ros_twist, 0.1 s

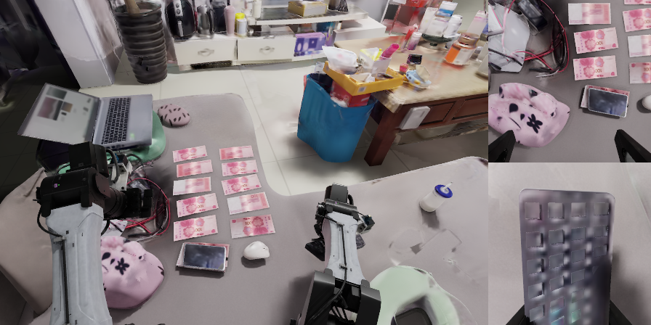R 232 -317 106, 12 -30 -95, -97 -25 -4, 56. L 273 229 300, 45 1 -89, 4 -100 1, 95. Camera -103 -42 831, 70 -2 -72, -6 -100 -2

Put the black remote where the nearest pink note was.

right_twist: {linear: {x: -0.017, y: 0.082, z: -0.003}, angular: {x: 0.02, y: 0.02, z: 0.02}}
right_gripper: {position: 0.046}
left_twist: {linear: {x: 0.000, y: 0.000, z: 0.000}, angular: {x: 0.00, y: 0.00, z: 0.00}}
left_gripper: {position: 0.095}
